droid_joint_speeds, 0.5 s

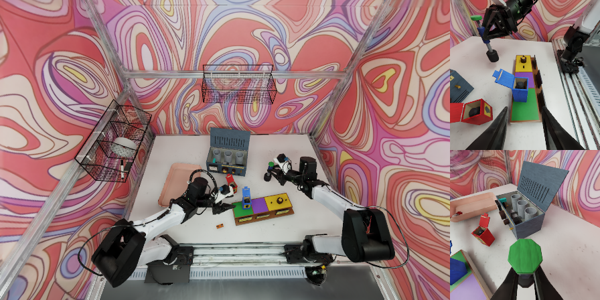R joints 4 77 37 7 -42 -24, 347 -171 158, 59 70 -40, 77 -64 0, 20. L joints -35 68 26 11 42 21, 190 30 140, 13 -91 -39, -99 -15 3, 45. Camera -121 64 886, 64 -1 -77, -1 -100 0

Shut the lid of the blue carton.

[-0.13, 0.66, 0.37, 0.30, -0.06, 0.01, 0.96, -0.02, 0.59, -0.31, 0.86, -0.04, -0.07, 0.33]
